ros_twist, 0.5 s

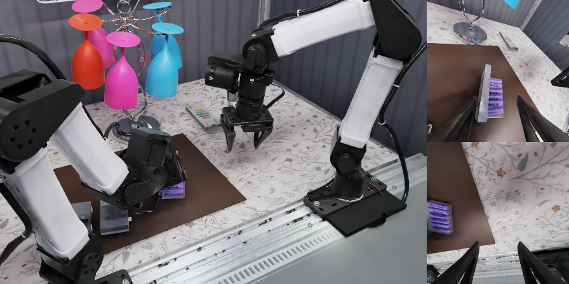R 182 -140 94, 14 2 -99, -25 -97 -5, 60. L 210 45 74, 71 -55 -44, -42 -83 37, 64. Camera -498 322 621, 74 -42 -54, -49 -87 0

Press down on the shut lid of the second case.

right_twist: {linear: {x: 0.006, y: -0.037, z: 0.013}, angular: {x: 0.01, y: -0.04, z: -0.03}}
right_gripper: {position: 0.059}
left_twist: {linear: {x: -0.003, y: -0.020, z: -0.004}, angular: {x: 0.20, y: 0.14, z: -0.08}}
left_gripper: {position: 0.065}
